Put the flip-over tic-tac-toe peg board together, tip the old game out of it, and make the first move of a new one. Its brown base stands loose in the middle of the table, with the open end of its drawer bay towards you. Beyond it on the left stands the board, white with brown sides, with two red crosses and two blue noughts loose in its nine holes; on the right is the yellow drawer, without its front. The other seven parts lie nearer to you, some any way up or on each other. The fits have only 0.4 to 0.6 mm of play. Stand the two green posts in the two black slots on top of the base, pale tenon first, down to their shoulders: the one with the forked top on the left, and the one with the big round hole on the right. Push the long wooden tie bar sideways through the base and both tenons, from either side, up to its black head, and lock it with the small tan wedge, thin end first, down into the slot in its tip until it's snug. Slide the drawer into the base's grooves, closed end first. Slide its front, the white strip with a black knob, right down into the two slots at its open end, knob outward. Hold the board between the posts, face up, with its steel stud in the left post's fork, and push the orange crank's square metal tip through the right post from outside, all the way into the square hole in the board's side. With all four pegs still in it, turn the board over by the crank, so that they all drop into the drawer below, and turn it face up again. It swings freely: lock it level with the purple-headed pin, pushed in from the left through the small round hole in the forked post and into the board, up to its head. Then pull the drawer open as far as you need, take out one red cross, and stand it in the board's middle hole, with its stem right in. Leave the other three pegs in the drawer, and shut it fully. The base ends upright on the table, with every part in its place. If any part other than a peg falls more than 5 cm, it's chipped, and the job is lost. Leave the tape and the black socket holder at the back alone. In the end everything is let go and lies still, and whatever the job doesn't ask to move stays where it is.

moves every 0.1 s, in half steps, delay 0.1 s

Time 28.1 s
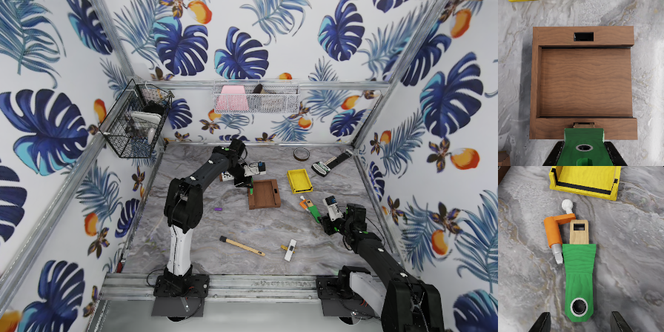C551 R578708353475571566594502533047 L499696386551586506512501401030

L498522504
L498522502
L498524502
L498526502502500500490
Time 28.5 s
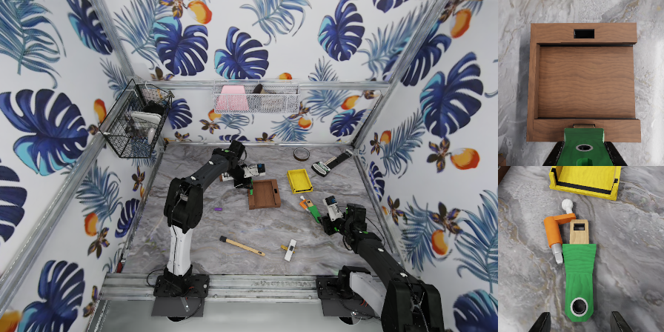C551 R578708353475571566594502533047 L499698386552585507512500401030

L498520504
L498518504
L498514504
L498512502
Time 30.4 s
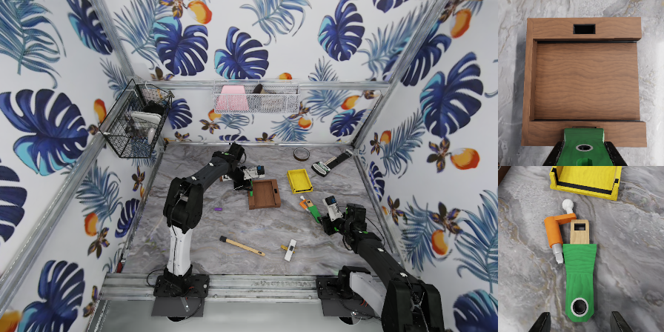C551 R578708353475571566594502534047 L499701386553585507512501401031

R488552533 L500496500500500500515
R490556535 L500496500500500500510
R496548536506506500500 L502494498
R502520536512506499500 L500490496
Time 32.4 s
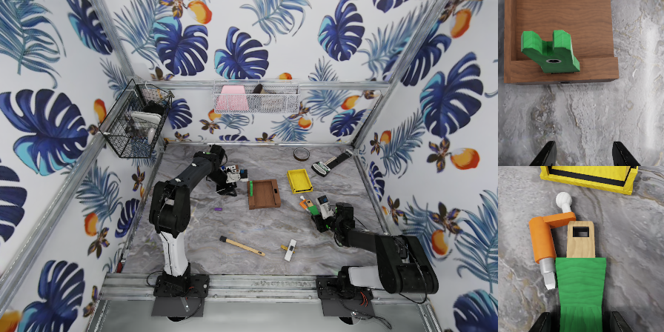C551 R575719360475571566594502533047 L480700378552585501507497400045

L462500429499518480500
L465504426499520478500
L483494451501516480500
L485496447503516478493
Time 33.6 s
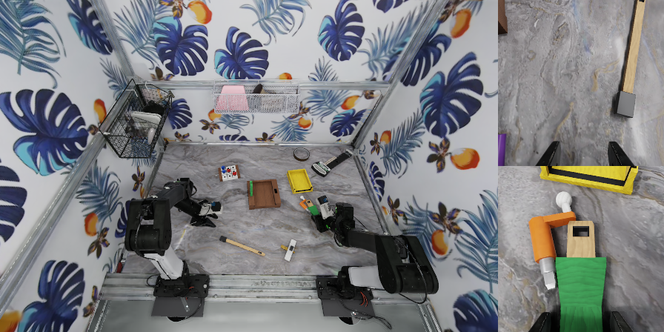C551 R575719360475571566594502533047 L461712346567574490492494400038

L511496453506506476500
L511494459505504478500
L512492469505504480500
L512490475505502482500
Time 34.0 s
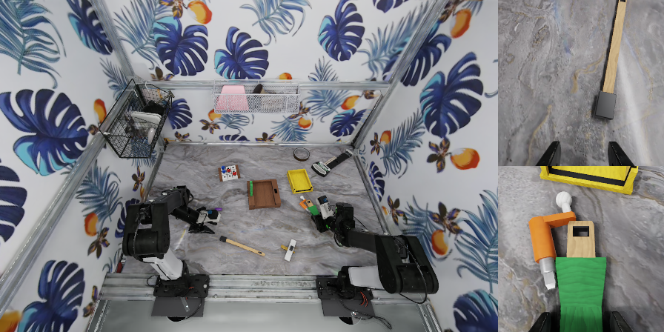C551 R575719360475571566594502533047 L461714340571570490490497401038

L513490479503502484500
L513490481503500484500
L515490481503500484500
L515490481501500484500
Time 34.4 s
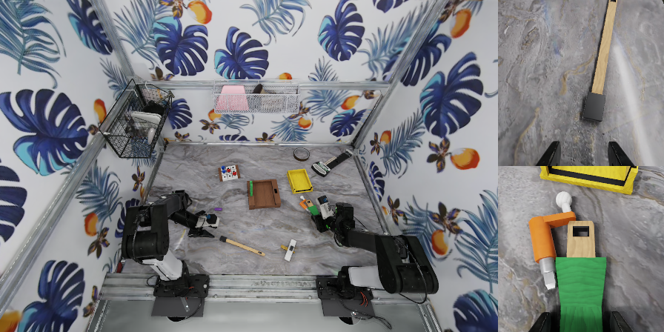C551 R575719360475571566594502533047 L461715337573568491489499401038

L515488483501500486500
L513486487501500486500
L513484491501498488500
L512484495499498488500
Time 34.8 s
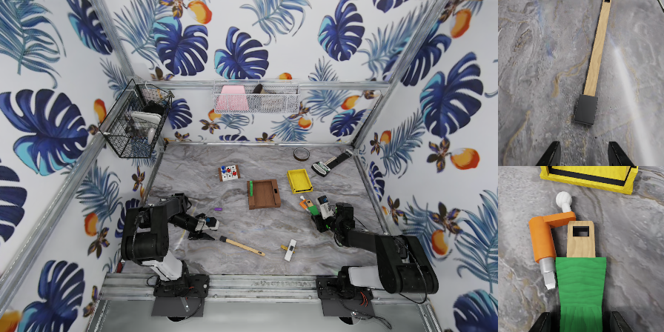C551 R575719360475571566594502533047 L461716335574567491488500401038

L512482495499498488500
L512484495497498490500
L512484493497498490500
L510486493497500492500
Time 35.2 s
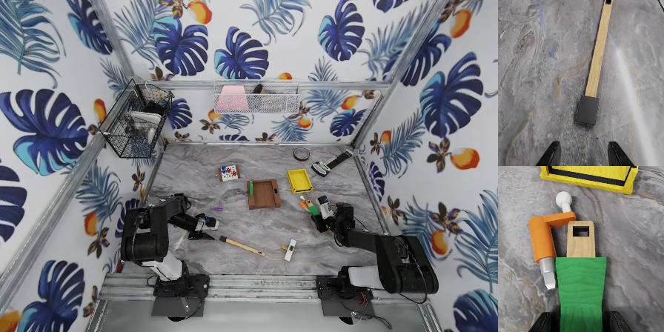C551 R575719360475571566594502533047 L461716335575566493489502401038

L508488493496500494500
L506492492496500496500
L504496492
L502498494
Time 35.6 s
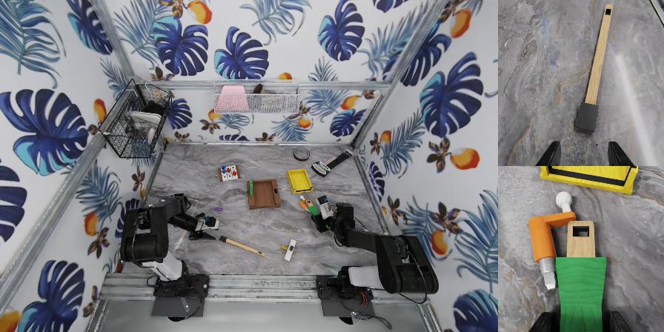C551 R575719360475571566594502533047 L463714335577563493489502401038

hold
hold
hold
hold
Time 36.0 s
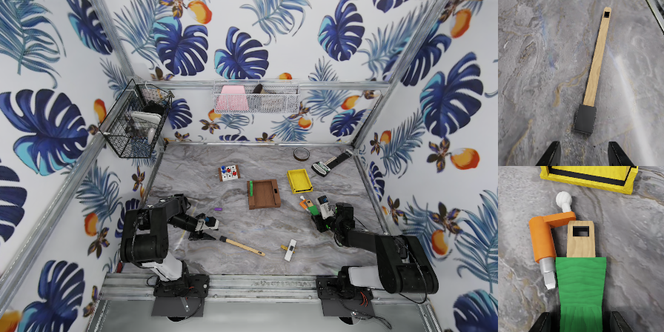C551 R575719360475571566594502533047 L463714334577563492489501401038

R500500500500500502470 L504508500
R500500500500500502470 L510514499
R500500500500500500483 L522528499500502500500
R500500500500500500488 L530540504
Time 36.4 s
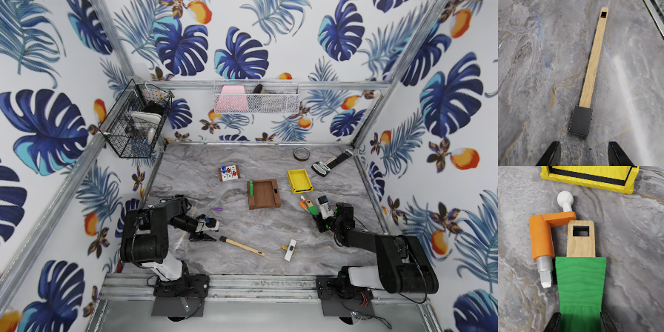C551 R575719360475571566594502533030 L464715333577563491489500401038

R506496500500500500488 L531544510
R510492501500502500488 L527546514
R512480503496504502490 L519536519
R516468505494508504490 L515526521504496500500
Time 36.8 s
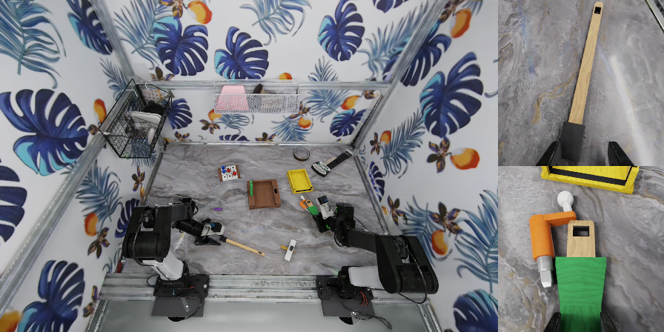C551 R575719360475571566594503533030 L468720331577562489486499401038

R511452511488514507490 L507520518
R505440518483518513490 L503520512
R495438522475524516490 L499518508
R489444519469530520490 L500516506
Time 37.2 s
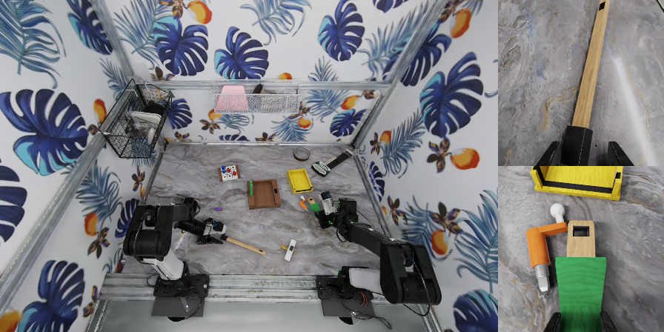C551 R577713362475574563596508528030 L470721333578562491488501401038

R481454513463534522490 L498514504
R479462509459538521490 L498514504
R480470507455540521490 L498512504
R480472507455542521490 L498510504
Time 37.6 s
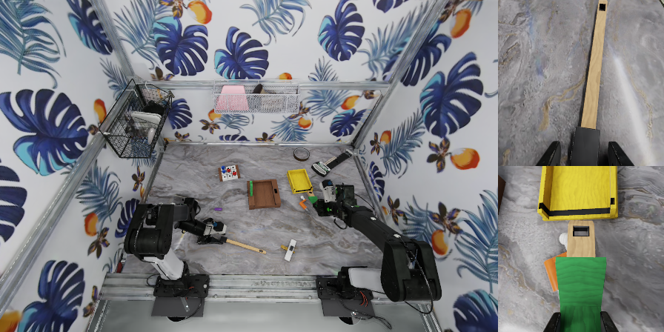C551 R573704368474580554597523513030 L470722333578562491488500401038

R478470507457542521490 L498506502
R475470508459542519490 L498504502
R473470508459542519490
R471470510459542519490
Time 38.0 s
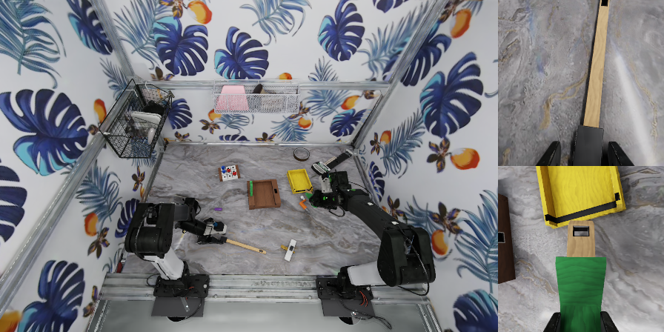C551 R569700371473587541594534491030 L470723333577563491488501401038

R469470508459540519490
R465470508459540521490
R462470506458538523490
R460470505458538523490
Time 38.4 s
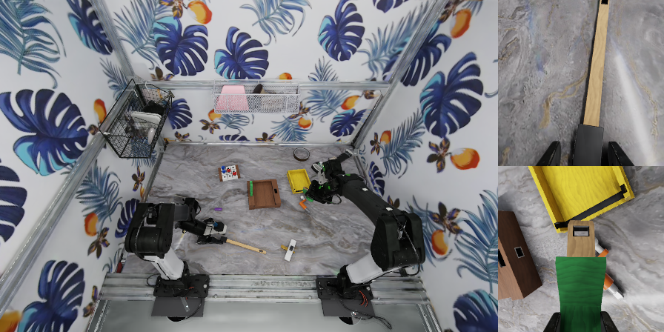C551 R565697376470591530586539467030 L470723333577563491488501401038

R458470505458538523490
R456470505458538523490
R456472505458538523490
R456472505458536523490
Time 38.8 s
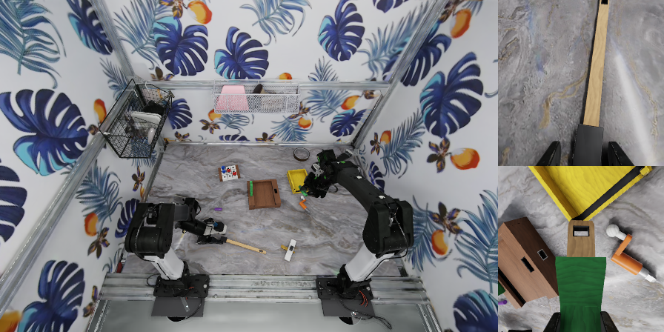C551 R560694380464591519574540445030 L470723333577563491488501401038

R454474505456536523490
R452474505456536523490
R452474505456536523490
R452474503456536523490
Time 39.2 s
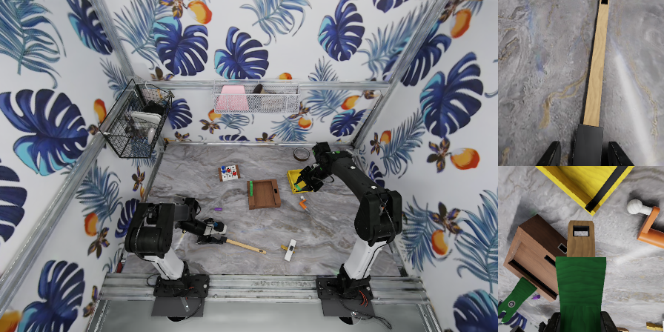C551 R554691383456589509558536427030 L470723333577563491488501401038

R452474503456536523490
R450476505456536523490
R450478505456536523490
R448480505454536523490
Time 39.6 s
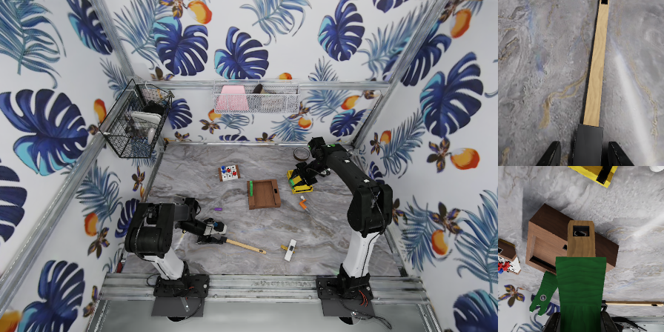C551 R548690386446584502540528413030 L470723333577563491488501401038

R447482507456534523490
R451484507459532521490
R462488502467526518490
R468492500471522514490
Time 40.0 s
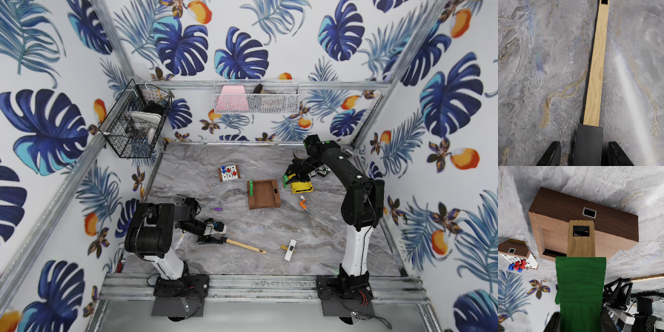C551 R541689389437578497523514404030 L470723333577563491488501401038

R472494502475518512490
R472498506479516511490
R473500508483514511490
R478498507487510509490
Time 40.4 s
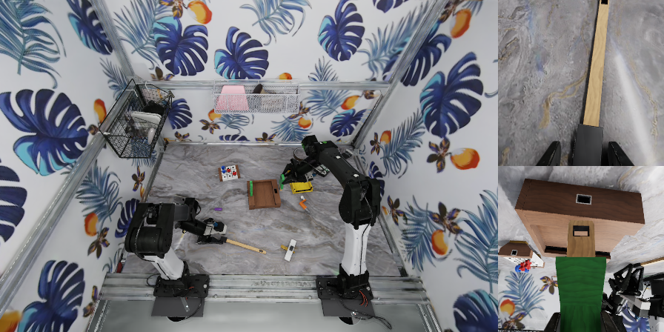C551 R539690389433574494513504401030 L470723333577563491488501401038

R480500505490508507490
R482506503488508507490
R484508503490506505490
R486508499492504503490
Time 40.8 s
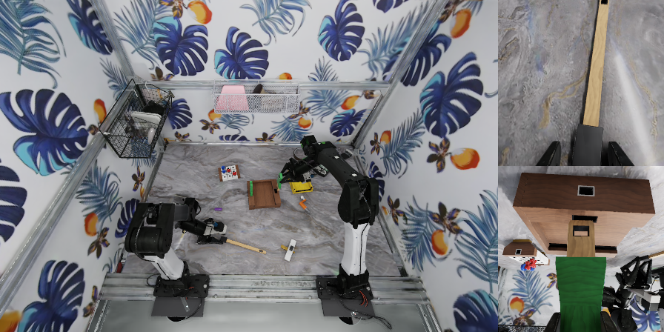C551 R537691390430571495508501400030 L470723333577563491488500401038

R490506497494502502490
R492506494494500502490
R495506492494500500490
R495506492494500500490
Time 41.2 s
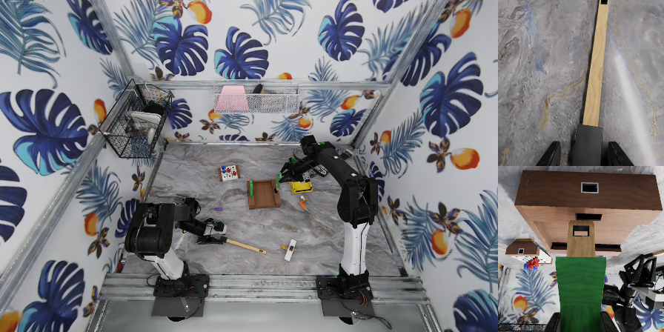C551 R536691390429570495507500400030 L470723333577563491488500401038

R495506492494500500490
R496506494
R498504496
R500502496
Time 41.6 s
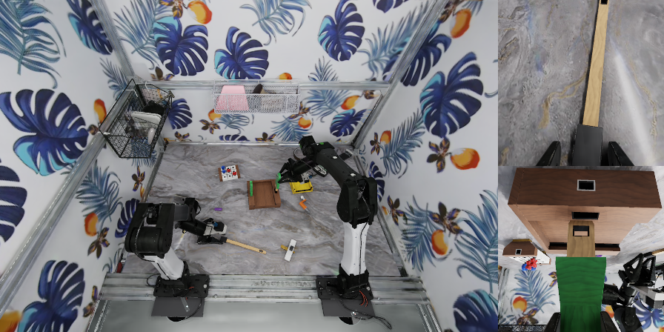C551 R535691390429570494507499400030 L470723333577563491488500401038

R502500496
hold
hold
hold
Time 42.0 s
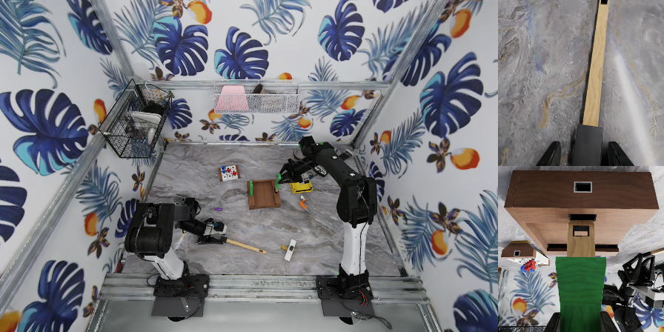C551 R535692389429570493507497400030 L470723333577563491488500401038

hold
hold
R500500500 L500500500500500500486
R498502500 L500500500500500500486
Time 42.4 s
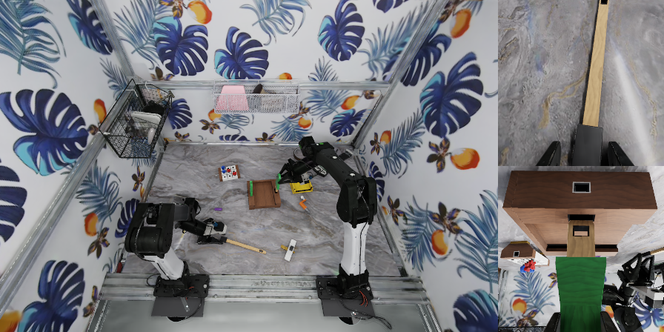C551 R535692389429570493507497400030 L470723333577563491488500401035

L500500500500500500488
R496500502 L500500500500500500495
R496498504 L500500500500500500486
R496498504 L500500500500500500486
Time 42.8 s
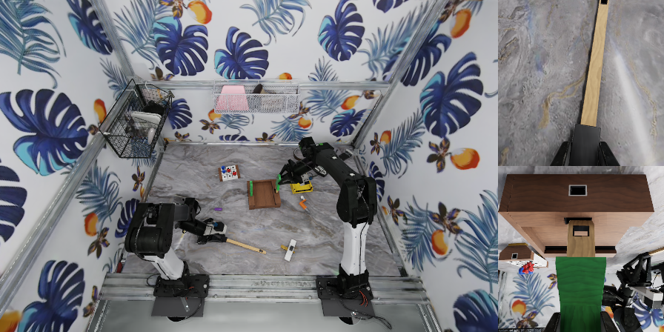C551 R535693389429570492507496400030 L470723333577563491488500401022

R496496504 L500500500500500500488
R496496504 L500500500500500500488
R498496504 L500500500500500500488
R498496504
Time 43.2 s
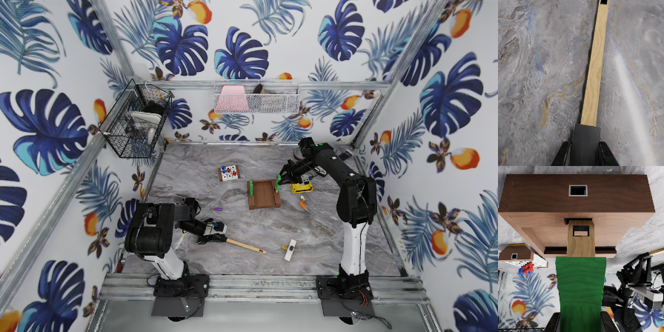C551 R535693389429570492507496400030 L470723333577563491488500401022

R500496502
R500496502 L498486502
R500496500 L496472504
L489446515500496500490
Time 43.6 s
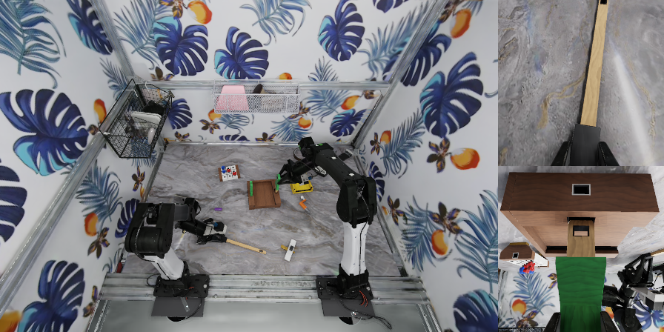C551 R535693389429570493507497400030 L470723333577563490488499401022

L482422527504496500490
L480422527506496500490
L472428530502494500490
L464436532498494500490
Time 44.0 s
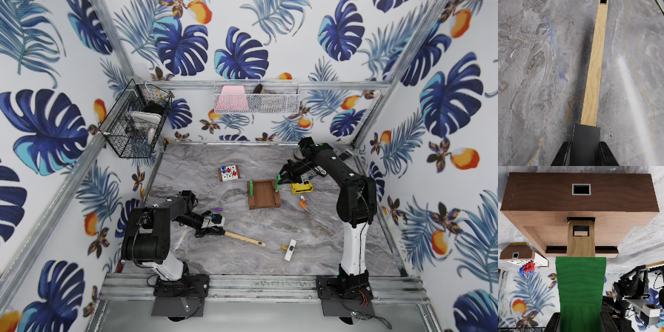C551 R535693389429570493507497400030 L468713338577563493490501401022

L460440538498494500490
L455456547498494500490
L453472549494494502490
L451482551494492502490
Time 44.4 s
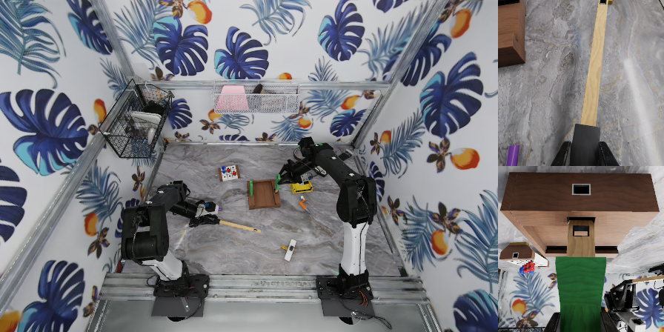C551 R535693389429570493507497400030 L462705346578562497495502400022

L448490557496492502490
L448498561498492502490
L450506563498492502490
L452516565498492502490
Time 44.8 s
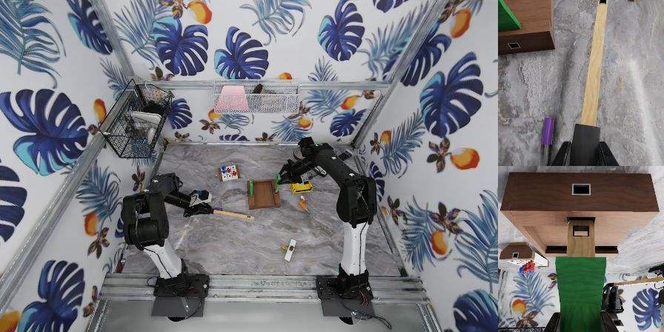C551 R535693389429570493507497400030 L454703357579562501501500400022

L454522565500490502490
L456524563500490502490
L462532564500490502490
L470536564502490504490
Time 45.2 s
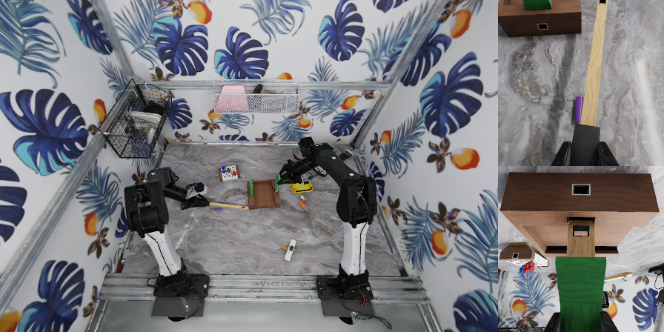C551 R535693389429570493507497400030 L448707368579562504505499400022

L474536558502492504490
L479526545502492502490
L488524537504494502490
L492524532504494502490
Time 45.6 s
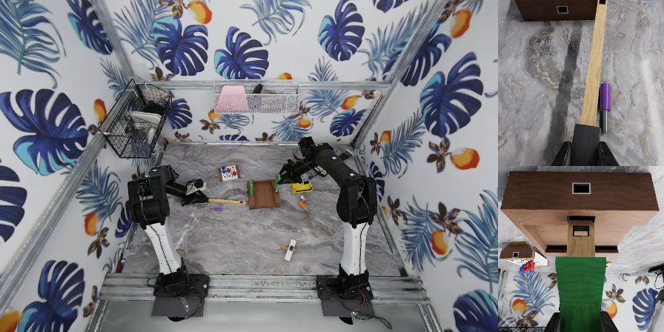C551 R535693389429570493507497400030 L445712375578562505508498400022

L496524530504494502490
L498522530504494502490
L498518528504496502490
L500516526504496502490
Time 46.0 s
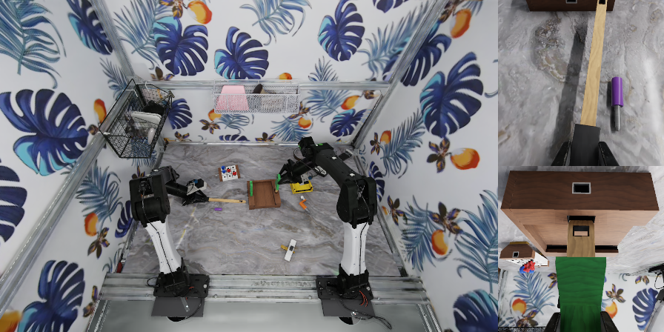C551 R535693389429570493507497400030 L445716377578562506510498401022

L502516524
L505516520
L505514518
L503512514
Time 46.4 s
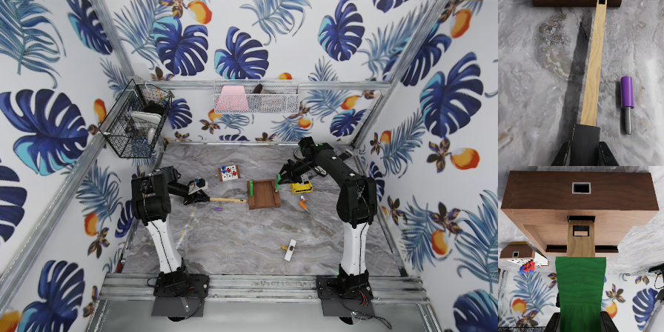C551 R535693389429570493507497400030 L446718379577563507511498401021

L499508512
L497506510
L497506508
L497506508
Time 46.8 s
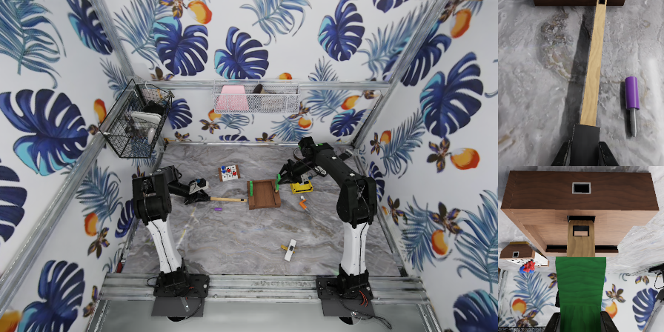C551 R535693389429570493507497400030 L446719380577563508511499401021

L498504506
L500502506
hold
hold
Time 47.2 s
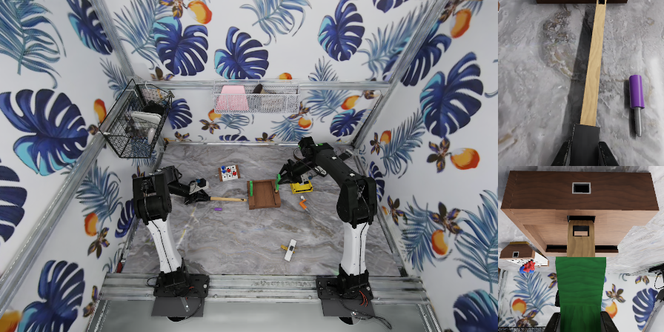C551 R535693389429570493507497400030 L446719381577563508512499401021

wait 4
R502502500
R500506500
R500510500
R500516500
R498516504
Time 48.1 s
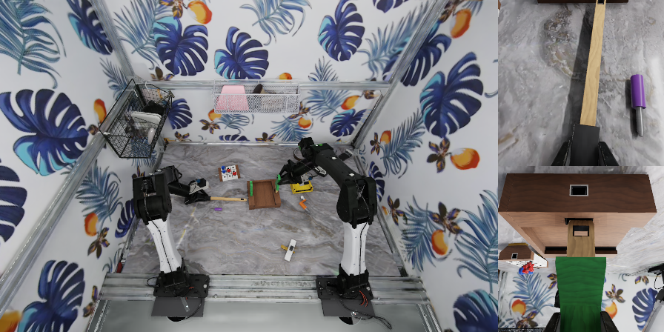C551 R535693389429570493507497400030 L446719381577563509512499401021

R498514504
R498514502
R498510502
R500508502
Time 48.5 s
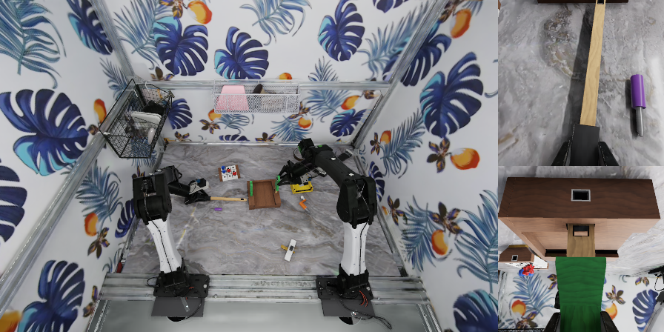C551 R535695389429570493507498400030 L446719381577563509512499401021

R500506502
R500506502
R500506502
R500506502
R500506502
R500506502
R500506502
R500506500
R500506500
R500504500
hold
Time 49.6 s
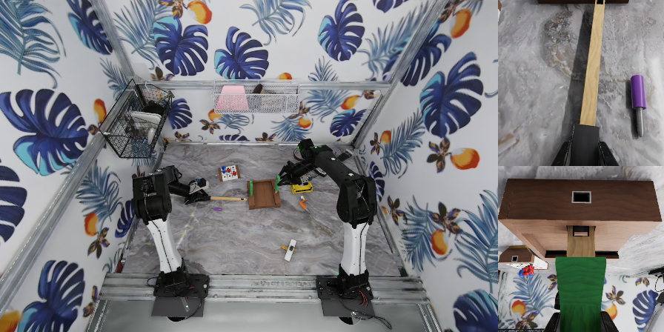C551 R535695389429570493507498400030 L446719381577563509512499401021

hold
R500504500
R502504502
R500512502
R500520500
R500528500
R500530500
R500526502
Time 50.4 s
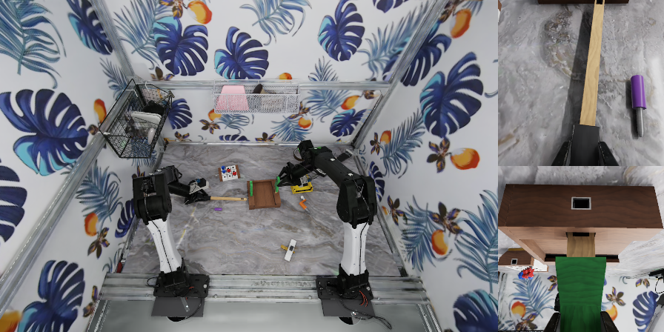C551 R535697389429570494507498400030 L446719381577563509512499401021

R500526502
R498528502498498498490
R498530502
R498528502
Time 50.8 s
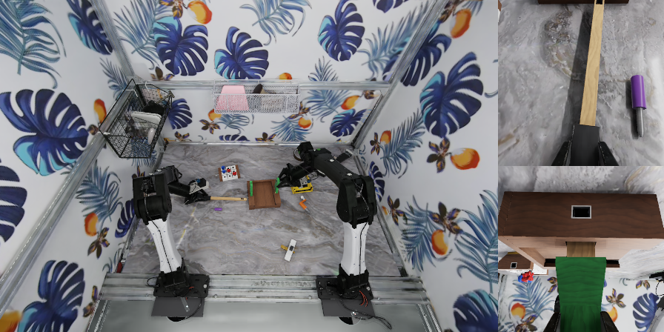C551 R535699389429570494507498400030 L446719381577563509512499401021

R500524502
R500520500
R500518500
R500516500
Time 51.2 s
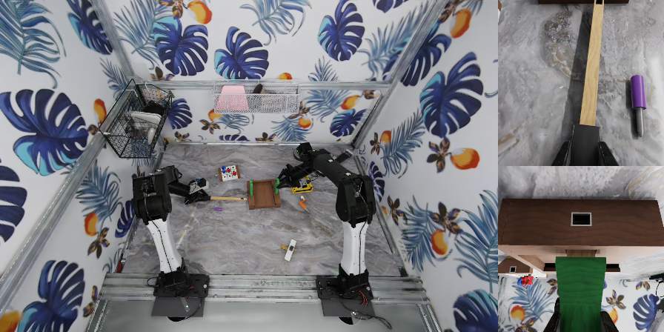C551 R535701389429570493507497400030 L446719381577563509512499401021

R500516500
R500516500
R500516500
R500514498
R500508498
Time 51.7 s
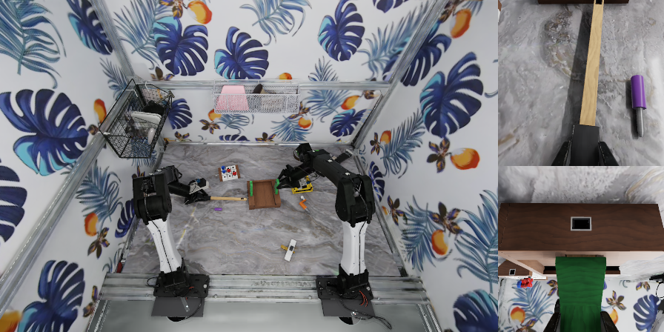C551 R535702389429570493507497400030 L446719381577563509512499401021

R500506498
R500506498
R500504498
R500504498
R500504498
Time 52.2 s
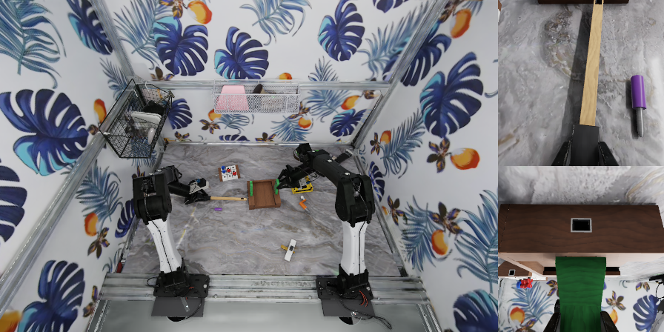C551 R535702389429570493507497400030 L446719381577563509512499401021

R500504498
R500504498
R500504498
R500504498
R500504498
R500504498 L498500500500498500490
R500504498 L498500500500496500490
R500504498 L498500500500492498490
R500504498 L498502500500488498490
R500504498 L498502500502484498490
